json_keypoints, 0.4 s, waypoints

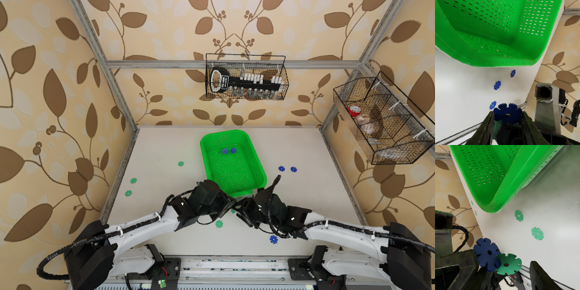R 181 -8 124, 36 70 -62, -35 -51 -78, 42. L 203 11 140, 35 -71 -62, 36 -51 78, 31. Camera -114 63 882, 64 0 -77, 0 -100 0
{"right": {"points": [137.7, -92.1, 198.2, 192.0, 7.6, 148.5, 170.1, -24.3, 99.7]}, "left": {"points": [161.5, 95.2, 213.7, 212.6, -2.4, 159.7, 194.2, 23.6, 119.5]}}

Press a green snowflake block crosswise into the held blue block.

{"right": {"points": [123.9, -106.1, 209.0, 177.6, -2.8, 163.5, 153.6, -38.4, 108.1]}, "left": {"points": [163.8, 93.6, 216.1, 213.6, -0.2, 156.7, 199.3, 20.5, 125.5]}}
